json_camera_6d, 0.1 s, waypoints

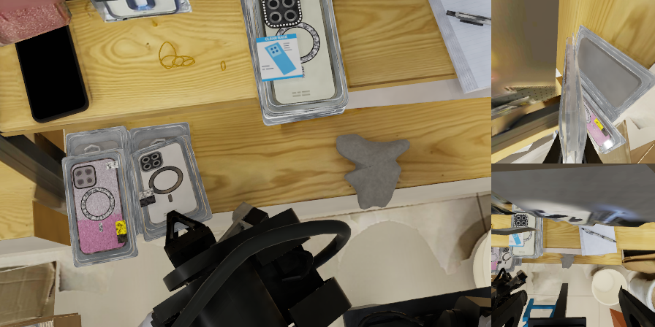R 245 -129 427, -6 -26 96, 99 -16 1, 92. L -102 85 837, -46 -59 67, 22 66 72, 14. Camera 698, 0 -22 -97
{"right": {"position": [0.245, -0.129, 0.427], "rotation": [-0.152, -0.951, -0.268, 0.987, -0.162, 0.013], "gripper": 0.092}, "left": {"position": [-0.102, 0.085, 0.837], "rotation": [0.863, -0.475, 0.170, 0.218, 0.655, 0.723], "gripper": 0.014}}

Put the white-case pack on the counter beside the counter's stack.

{"right": {"position": [0.245, -0.129, 0.427], "rotation": [-0.152, -0.951, -0.269, 0.987, -0.161, 0.014], "gripper": 0.092}, "left": {"position": [-0.095, 0.078, 0.833], "rotation": [0.857, -0.499, 0.129, 0.265, 0.641, 0.721], "gripper": 0.000}}
